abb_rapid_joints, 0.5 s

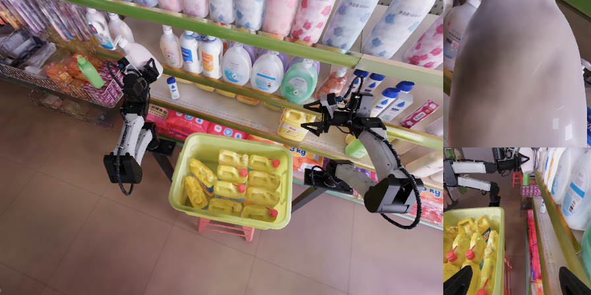R joints 11 45 36 -32 -71 -37, 149 -228 397, 6 97 -22, 100 -7 -3, 93. L joints 11 19 15 8 0 -33, 254 471 424, 98 20 8, 12 -83 55, 68. Camera -407 -17 1077, 45 10 -89, 22 -98 0
T_ROB_R: MoveAbsJ [11.4,45.0,36.4,-32.0,-70.6,-37.0], vmax, fine, tool0;
T_ROB_R: g_MoveTo 93.1;
T_ROB_L: MoveAbsJ [11.2,18.7,15.5,8.1,0.0,-33.5], vmax, fine, tool0;
T_ROB_L: g_MoveTo 67.7;

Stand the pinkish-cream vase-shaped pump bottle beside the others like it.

T_ROB_R: g_MoveTo 93.7;
T_ROB_L: MoveAbsJ [15.0,27.6,17.9,12.1,-1.0,-34.6], vmax, fine, tool0;
T_ROB_L: g_MoveTo 27.7;
